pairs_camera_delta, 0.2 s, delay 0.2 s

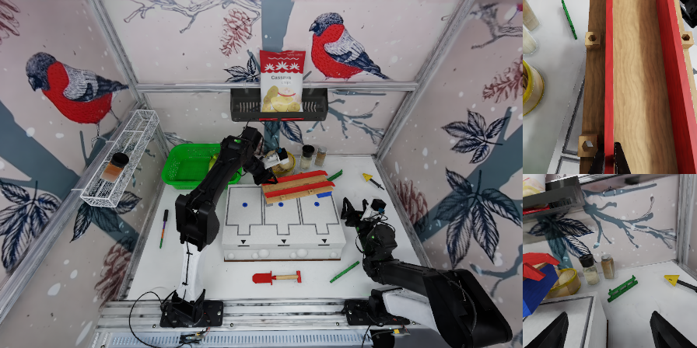R 352 105 818, -3 -76 64, 98 11 17, 76. L 48 25 828, 64 47 61, 22 65 -73, 7. Camera 878, 0 -65 -76

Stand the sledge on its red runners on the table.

R: position x=-103 y=+11 z=-61 rotation rx=+7.5 ry=-18.0 rz=-13.5 grip=-20 | L: position x=+59 y=-1 z=-27 rotation rx=-33.0 ry=-2.8 rz=-20.8 grip=-7
